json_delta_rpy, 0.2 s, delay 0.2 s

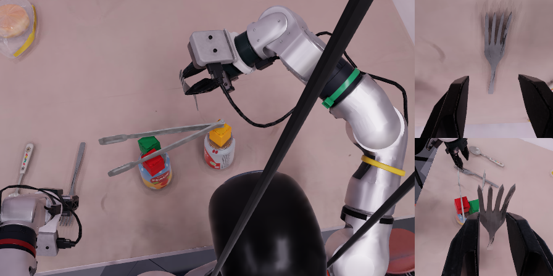R 325 35 318, 8 78 -63, 96 11 26, 24. L 280 308 55, 44 -13 -89, 25 97 -1, 46. Camera -105 94 906, 48 -10 -87, -20 -98 0

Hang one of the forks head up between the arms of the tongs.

{"right": {"position": {"x": -0.7, "y": 11.3, "z": 2.9}, "rotation": {"roll": 2.2, "pitch": 3.8, "yaw": -1.0}, "grip": 0.00}, "left": {"position": {"x": -0.9, "y": 0.1, "z": -0.2}, "grip": 0.54}}
